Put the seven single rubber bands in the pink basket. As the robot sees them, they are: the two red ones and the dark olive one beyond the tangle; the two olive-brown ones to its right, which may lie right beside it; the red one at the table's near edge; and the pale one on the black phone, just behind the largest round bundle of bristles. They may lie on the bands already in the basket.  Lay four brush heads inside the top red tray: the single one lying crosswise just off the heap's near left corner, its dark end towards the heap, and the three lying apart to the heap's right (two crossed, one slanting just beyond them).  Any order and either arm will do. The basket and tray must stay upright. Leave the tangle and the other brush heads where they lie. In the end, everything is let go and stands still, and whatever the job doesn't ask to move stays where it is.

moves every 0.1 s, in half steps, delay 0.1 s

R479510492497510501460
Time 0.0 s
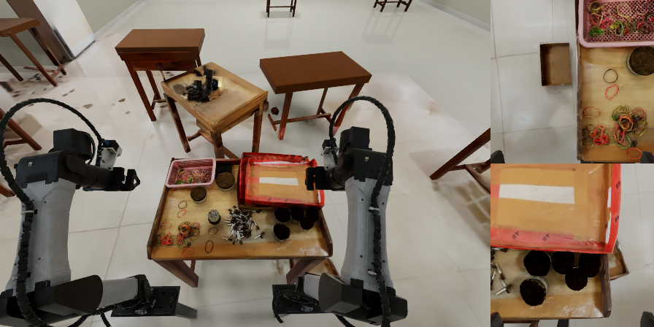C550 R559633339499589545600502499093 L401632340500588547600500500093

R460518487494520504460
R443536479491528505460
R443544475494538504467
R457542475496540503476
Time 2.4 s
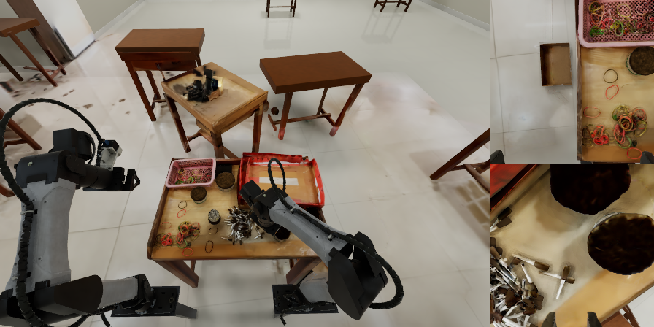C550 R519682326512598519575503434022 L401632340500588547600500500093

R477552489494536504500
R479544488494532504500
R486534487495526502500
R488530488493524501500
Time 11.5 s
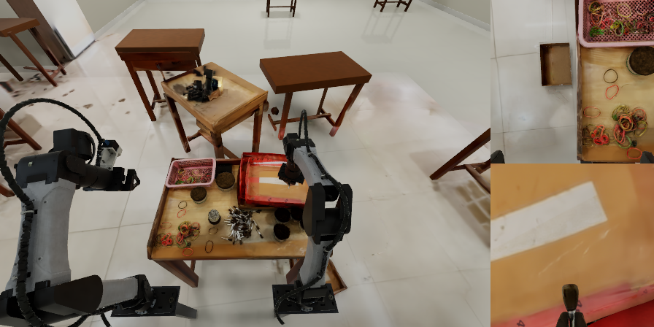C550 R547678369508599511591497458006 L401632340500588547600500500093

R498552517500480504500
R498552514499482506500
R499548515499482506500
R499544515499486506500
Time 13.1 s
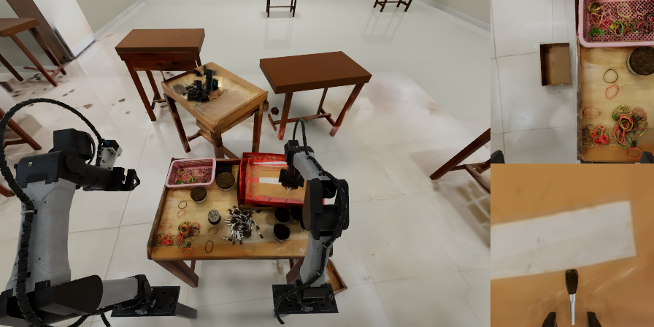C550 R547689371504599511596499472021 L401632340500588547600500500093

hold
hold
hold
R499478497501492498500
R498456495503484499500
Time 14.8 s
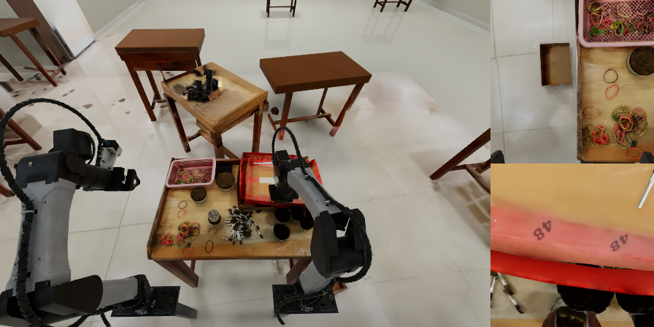C550 R532679346499599511599500511021 L401632340500588547600500500093

R452520452513476504500
R455522456513478504500
R455524456513476504500
R455524460513476504500
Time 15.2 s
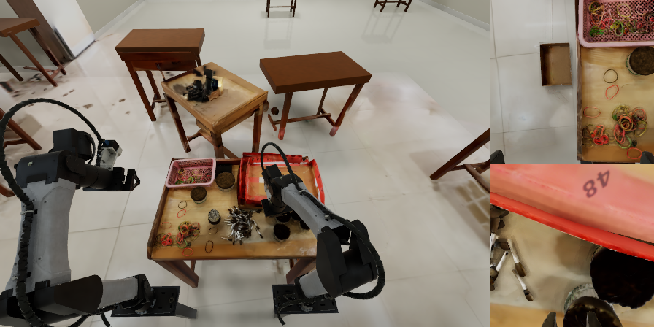C550 R525685336497599512597500524021 L401632340500588547600500500093

R462520468513478504500
R467518477513480506500
R472514484513480506500
R474510485513480506500
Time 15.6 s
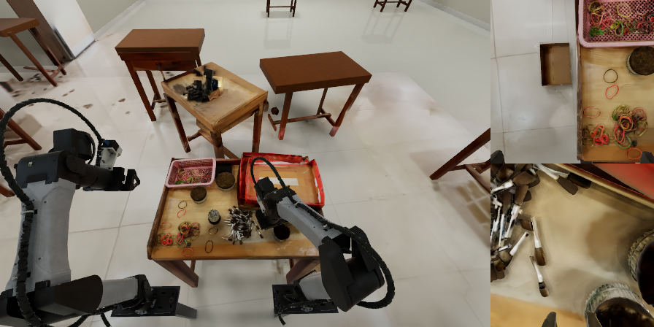C550 R521691330495599513594500534021 L401632340500588547600500500093

R477504489511484505500
R478500494511484505500
R482500496511486505500
R483502494509486504500
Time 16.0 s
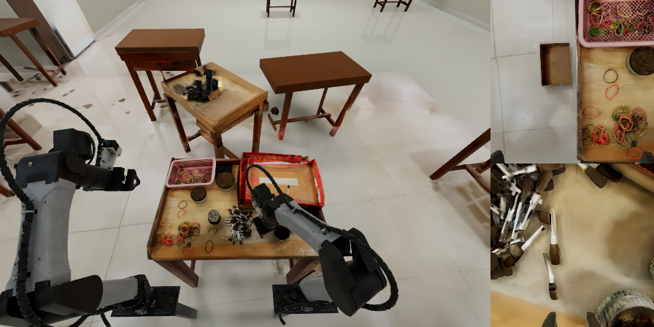C550 R518694327493599514590500543021 L401632340500588547600500500093

R486502493509486504500
R487496496508488506500
R487498496506488505500
R486498498506488505500
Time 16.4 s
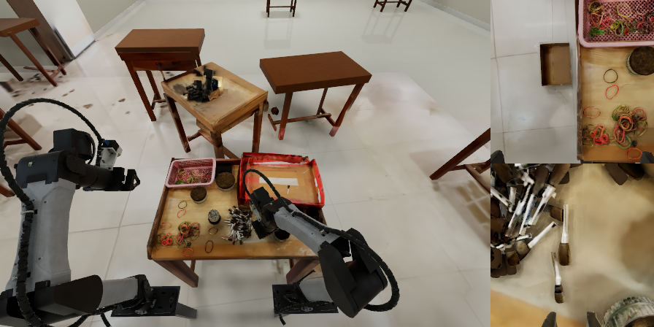C550 R517697326492599515588500548021 L401632340500588547600500500093

R486496498506490505500
R490494497506492505500
R492492498505496503500
R494492499505496503500
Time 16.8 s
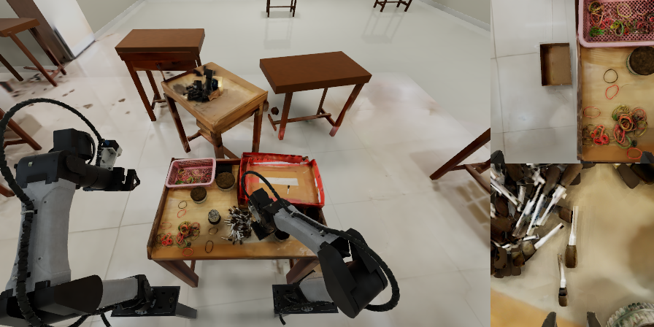C550 R516697325491598515586500551021 L401632340500588547600500500093

R494490499505498503500
R496490500505498503500
R496490500
R497494501
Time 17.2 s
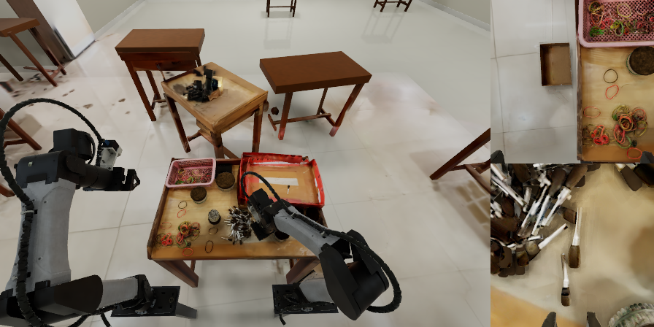C550 R515697325490598517585500552021 L401632340500588547600500500093

hold
hold
hold
R494514504500504500500
R487528509500510500500
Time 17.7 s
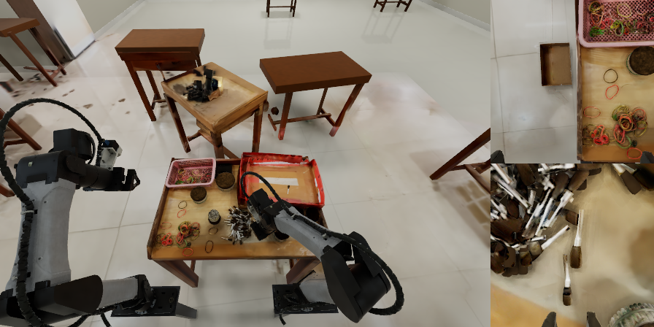C550 R515696325490598517585500552021 L401632340500588547600500500093

R487534509500508500500
R489536510498508499500
R496530509500508500500
R497526510500506500500
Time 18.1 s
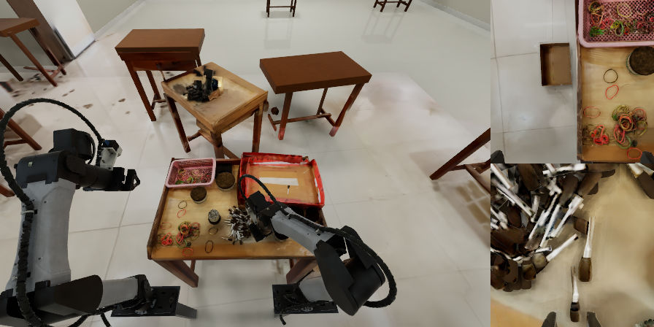C550 R513700326489598517586501551021 L401632340500588547600500500093

R501524507
R502524505
R503520504
R503518504
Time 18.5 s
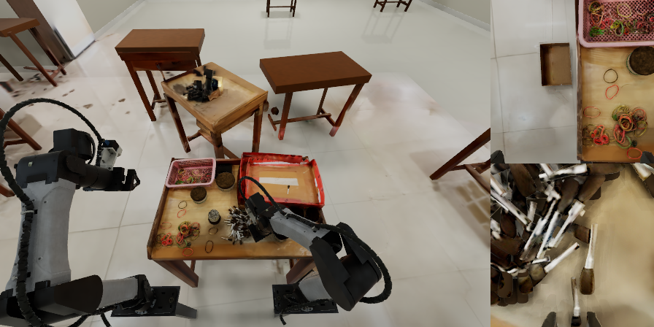C550 R512703326489598518586501551021 L401632340500588547600500500093

R503514504
R504512502
R504510500497504496495
R504510500497504496495
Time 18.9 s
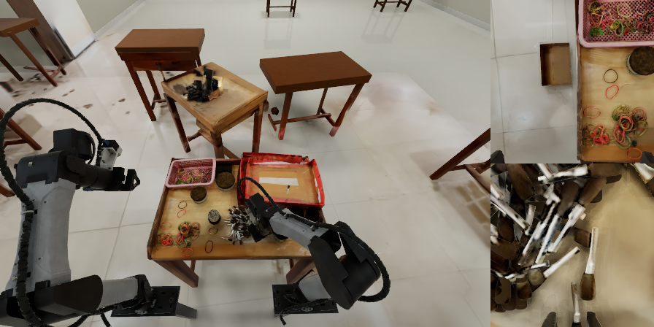C550 R512704327488598519586501551021 L401632340500588547600500500093

R504508500497504496492
R504504500498502499493
R502502501500502500494
R502500501500502500495
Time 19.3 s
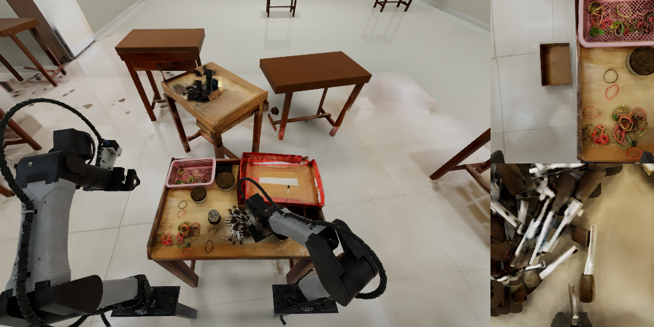C550 R513705326490598517587500550011 L401632340500588547600500500093

R500500500500500500495
R502500501500500500495
R502500501500500500495
hold
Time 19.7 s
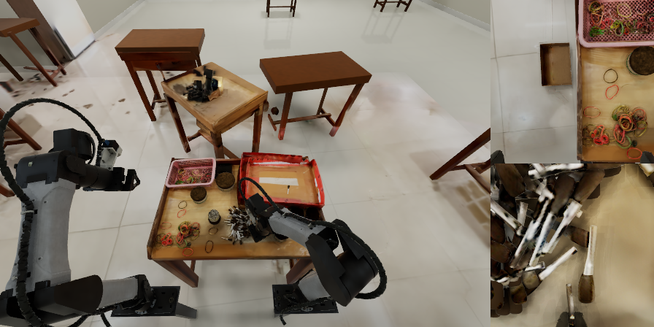C550 R513705326490598518587500549006 L401632340500588547600500500093

R500500500500500500506
R500484500
R502468501
R502440501
R501414503
R498426504
R503454499
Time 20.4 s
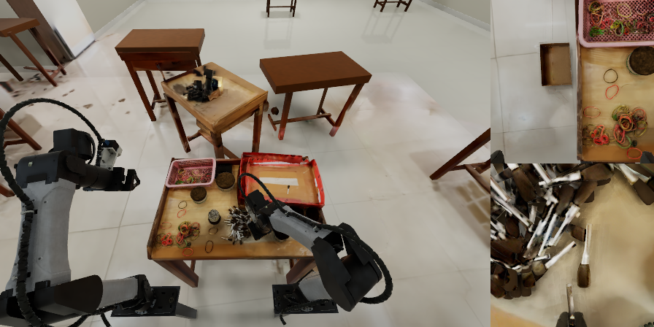C550 R512698327489598518587501549006 L401632340500588547600500500093

R507482490
R506490492
R504488497
R502486501
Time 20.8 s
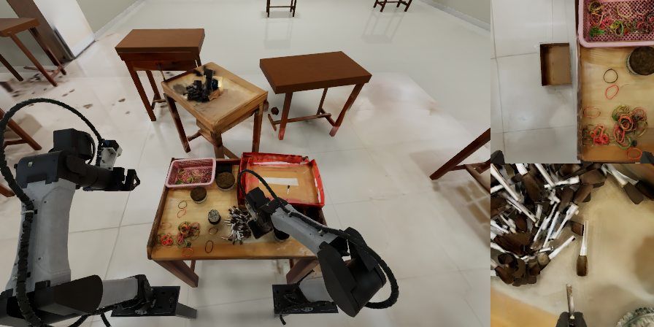C550 R513696326490598517587500549006 L401632340500588547600500500093

R498486504
R497486505
R497490505
R499494502
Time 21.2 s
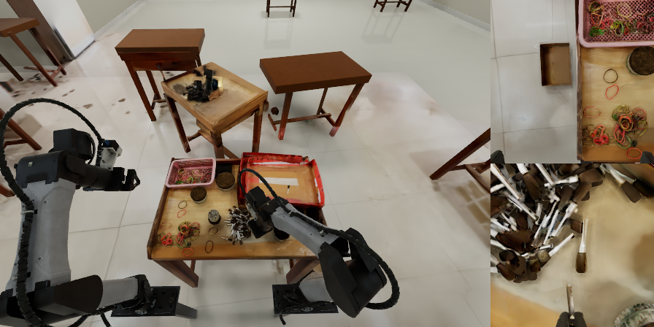C550 R513695326490598517587500549006 L401632340500588547600500500093

hold
hold
hold
R505480507
R509458513
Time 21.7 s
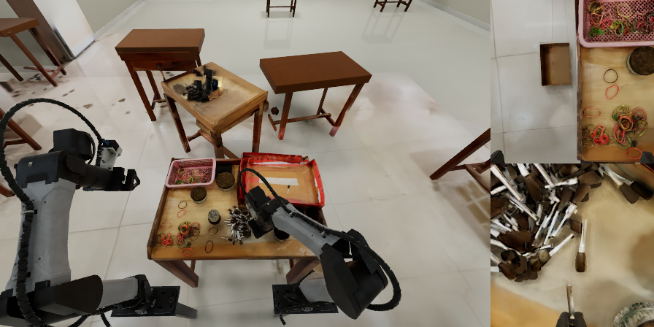C550 R513694326490598517587500549006 L401632340500588547600500500093

R522432533498500499500
R533422542
R549428559491496496500
R556444563486494493500
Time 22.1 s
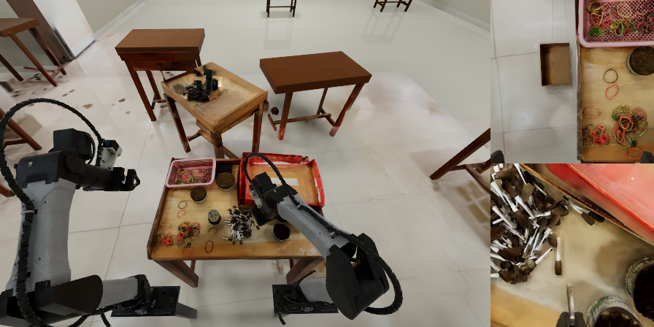C550 R517681335489597523589499545006 L401632340500588547600500500093

R554472559481490493500
R545488550480488495500
R537496547481488498500
R533506551485488499500
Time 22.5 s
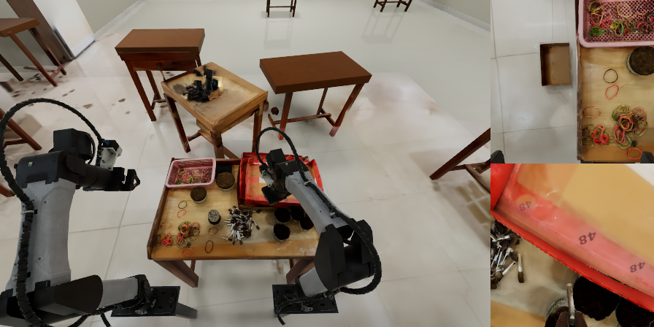C550 R526672349493598520590498544006 L401632340500588547600500500093

R532514558487490500500
R533520560487492500500
R529534560487492500500
R527548560488492501500
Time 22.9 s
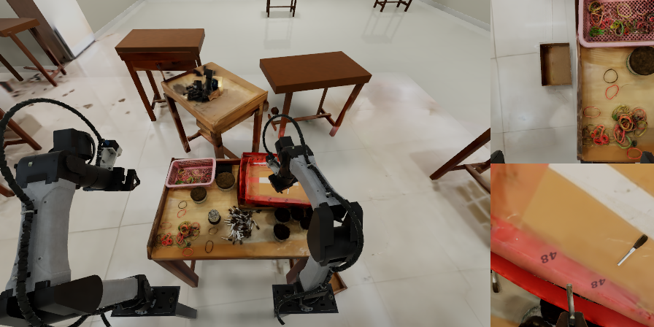C550 R534671361494598518590497544006 L401632340500588547600500500093

R518554546488492503500
R509560536489492504500
R501556529492494503500
R497554525494494504500
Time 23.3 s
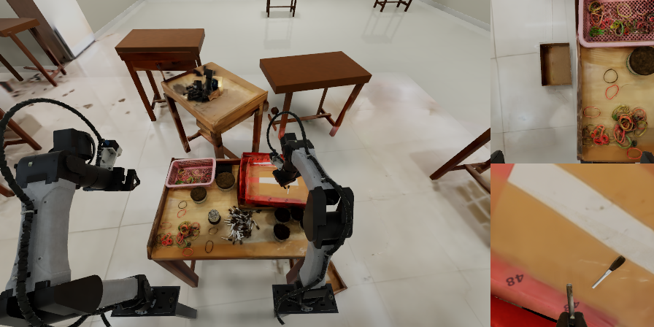C550 R538676368495599514589498545006 L401632340500588547600500500093

R496546522496496503500
R495544520
R495542515
R495544511
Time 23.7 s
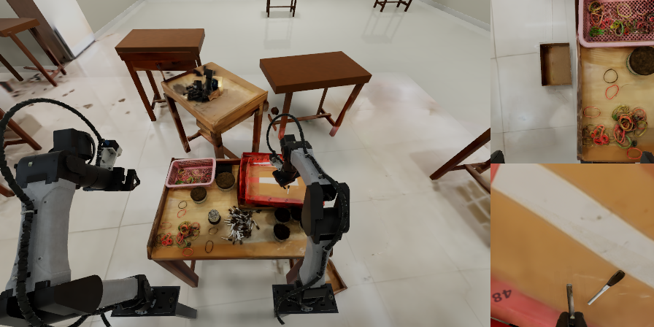C550 R539681371495599513589498546006 L401632340500588547600500500093

R495548506494498504500
R496550500490498502500
R495552497490498502500
R493552497490498502500
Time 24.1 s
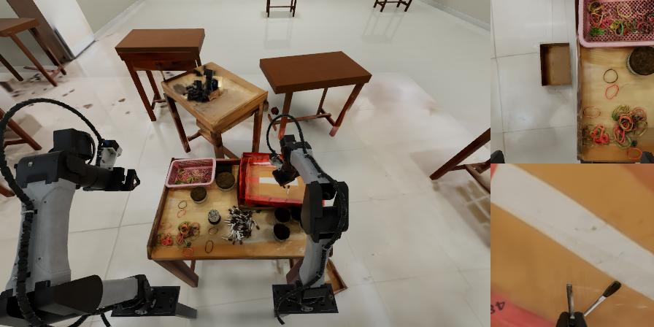C550 R539682372495599514589498545006 L401632340500588547600500500093

R494548495490498502500
R494544495490498502517
R495542493492498503517
R495538493492498503511
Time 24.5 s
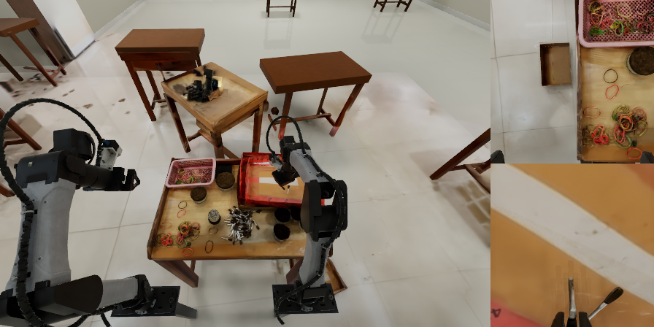C550 R539684373495599514589498545016 L401632340500588547600500500093

R493538492492498503500
R495534493492498503500
R493534492492498503500
R495530493492498503500
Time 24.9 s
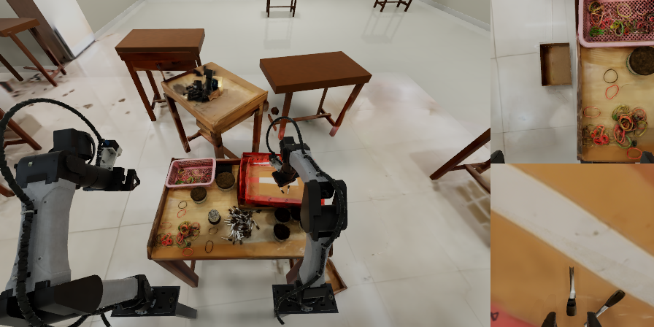C550 R539685373495599513589498545022 L401632340500588547600500500093

R495520493495498502500
R496508498
hold
hold
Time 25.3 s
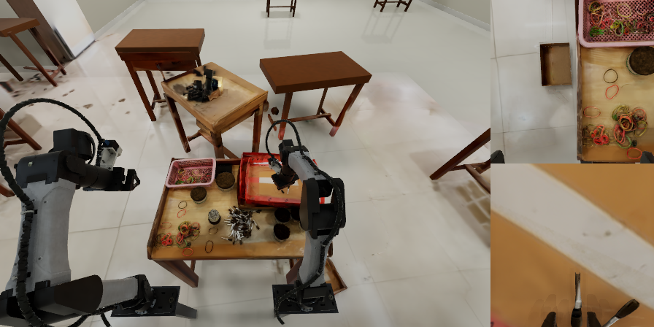C550 R539689372494599510589500546022 L401632340500588547600500500093

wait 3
R495478491504500502500
R493458483507500503500
R482436458511502505500
R472412438518502509500
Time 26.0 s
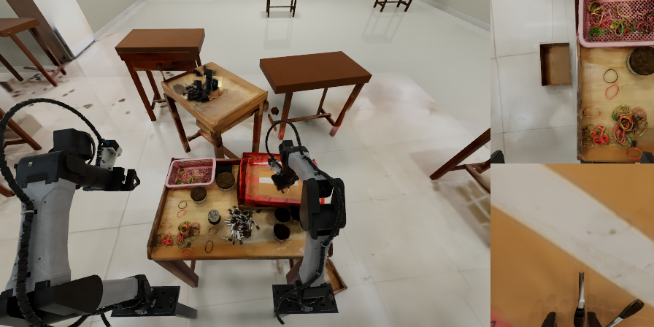C550 R538689370493599510589501546022 L401632340500588547600500500093

R461414424521502508500
R456430421520502510500
R457452428516504508500
R458472431514506507500
